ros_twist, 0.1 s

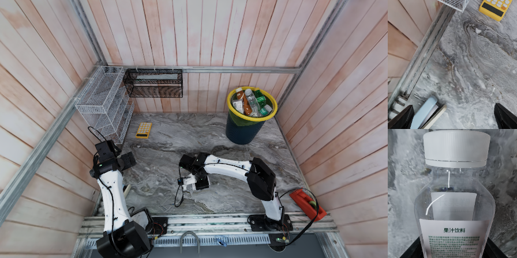R 189 36 42, -1 -3 -100, 98 18 -1, 57. L 243 428 181, 48 23 -85, 45 -89 2, 90. Camera -110 87 895, 62 -2 -78, -3 -100 1

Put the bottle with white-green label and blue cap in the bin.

right_twist: {linear: {x: 0.073, y: -0.030, z: 0.223}, angular: {x: 0.35, y: -0.20, z: -0.42}}
right_gripper: {position: 0.017}
left_twist: {linear: {x: 0.000, y: 0.000, z: 0.000}, angular: {x: 0.00, y: 0.00, z: 0.00}}
left_gripper: {position: 0.091}
